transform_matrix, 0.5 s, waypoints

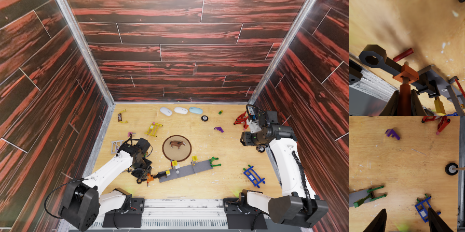R 263 -329 233, 38 0 -92, 0 -100 0, 59. L 132 195 85, -13 -25 -96, 87 -50 1, 15. Camera -114 51 911, 62 0 -78, 0 -100 0
right matrix: 0.924 -0.002 0.381 0.263 -0.004 -1.000 0.004 -0.329 0.381 -0.005 -0.924 0.233; gripper: 0.059
left matrix: 0.481 0.867 -0.134 0.132 0.830 -0.499 -0.248 0.195 -0.282 0.008 -0.959 0.085; gripper: 0.015

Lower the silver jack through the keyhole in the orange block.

right matrix: 0.925 -0.003 0.381 0.263 -0.003 -1.000 0.000 -0.330 0.381 -0.002 -0.925 0.233; gripper: 0.060
left matrix: 0.486 0.862 -0.145 0.132 0.826 -0.507 -0.245 0.196 -0.285 -0.001 -0.959 0.078; gripper: 0.000
